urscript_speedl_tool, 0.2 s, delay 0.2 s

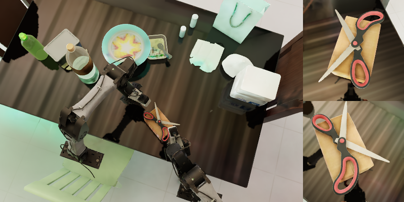R 93 1056 72, -17 76 63, 96 -1 26, 18. L -44 1056 236, 57 71 -43, -58 -2 -81, 18. Camera 1249, 0 97 23, 100 0 0

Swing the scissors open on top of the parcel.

halt
